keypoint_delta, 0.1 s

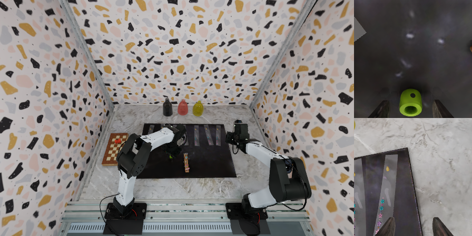R 354 793 518, 6 74 67, 98 7 -17, 46. L -22 847 416, -1 100 0, 80 1 -60, 47. Camera 878, 1 76 65, 100 -1 0

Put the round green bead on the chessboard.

R500500500 L499507498495500503502500497
